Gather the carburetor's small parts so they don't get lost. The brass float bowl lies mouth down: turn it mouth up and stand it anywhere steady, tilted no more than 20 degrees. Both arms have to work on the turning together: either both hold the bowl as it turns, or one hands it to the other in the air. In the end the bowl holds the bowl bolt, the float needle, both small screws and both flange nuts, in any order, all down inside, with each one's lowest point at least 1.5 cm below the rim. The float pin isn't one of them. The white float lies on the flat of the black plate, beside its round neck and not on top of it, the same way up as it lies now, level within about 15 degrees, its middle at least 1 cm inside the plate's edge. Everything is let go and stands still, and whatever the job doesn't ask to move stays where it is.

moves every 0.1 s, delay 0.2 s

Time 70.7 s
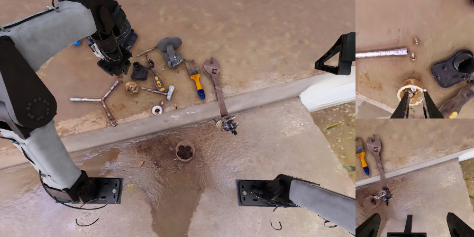C568 R586564309499589546600501499090 L441620349494599509554496584020

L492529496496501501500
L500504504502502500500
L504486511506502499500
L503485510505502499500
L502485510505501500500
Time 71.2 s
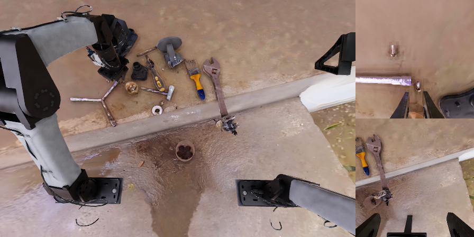C568 R586564309499589546600501499090 L438630348493600505551499586020

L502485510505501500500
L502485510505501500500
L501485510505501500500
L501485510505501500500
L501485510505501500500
